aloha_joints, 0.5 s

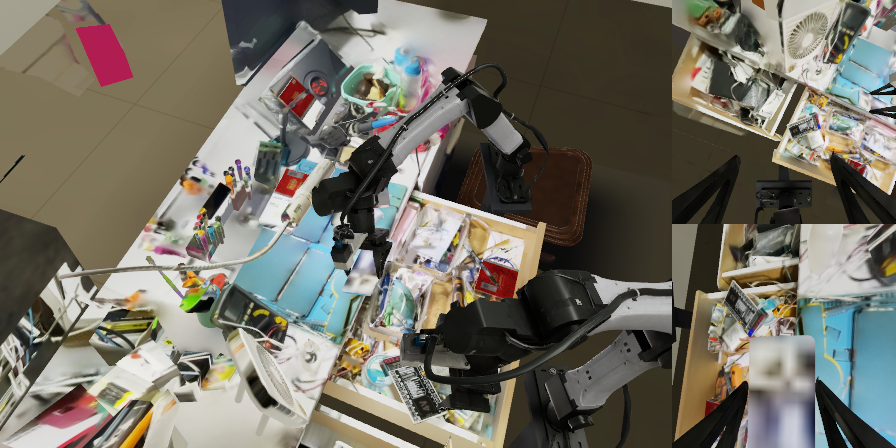R joints 31 128 105 -49 -32 -28, 376 29 87, -5 60 -80, 90 -32 -30, 66. L joints 9 77 97 -84 7 6, 275 337 303, 45 -5 -89, 3 -100 7, 92. Camera 428 667 1140, 1 -59 -81, -100 -1 0
[0.165, 1.345, 1.684, -1.462, 0.130, 0.103, 1.00, 0.548, 2.229, 1.825, -0.849, -0.560, -0.488, 0.72]

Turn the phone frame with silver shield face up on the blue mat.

[-0.055, 1.357, 1.395, -1.131, 0.470, -0.441, 1.00, 0.461, 1.954, 1.322, -0.345, -0.822, 0.122, 0.65]
